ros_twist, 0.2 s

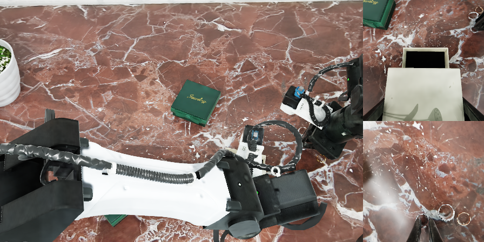R 292 -278 22, 25 34 -91, 82 -58 1, 12. L 177 -122 67, 61 -13 -78, -22 -97 -2, 88. Camera -119 -12 727, 55 0 -83, -1 -100 0

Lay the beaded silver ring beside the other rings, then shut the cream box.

right_twist: {linear: {x: 0.006, y: -0.005, z: 0.051}, angular: {x: 0.01, y: -0.03, z: 0.00}}
right_gripper: {position: 0.013}
left_twist: {linear: {x: 0.001, y: 0.002, z: -0.002}, angular: {x: 0.00, y: 0.00, z: 0.00}}
left_gripper: {position: 0.086}
